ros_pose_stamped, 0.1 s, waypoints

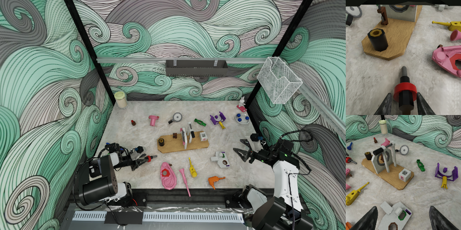R 230 -276 193, 66 66 -36, 71 -71 -1, 71. L 218 237 47, 39 -76 -52, -89 -46 1, 37. Camera -132 66 861, 65 1 -76, 1 -100 0
right_pose: {position: {x: 0.2299, y: -0.2760, z: 0.1932}, orientation: {x: -0.762, y: -0.315, z: -0.521, w: 0.219}}
right_gripper: {position: 0.0708}
left_pose: {position: {x: 0.2183, y: 0.2372, z: 0.0473}, orientation: {x: 0.744, y: -0.452, z: 0.419, w: 0.258}}
left_gripper: {position: 0.0368}

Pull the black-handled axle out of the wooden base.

right_pose: {position: {x: 0.2294, y: -0.2759, z: 0.1929}, orientation: {x: -0.765, y: -0.313, z: -0.521, w: 0.214}}
left_pose: {position: {x: 0.2156, y: 0.2397, z: 0.0472}, orientation: {x: 0.744, y: -0.452, z: 0.419, w: 0.258}}
left_gripper: {position: 0.0377}
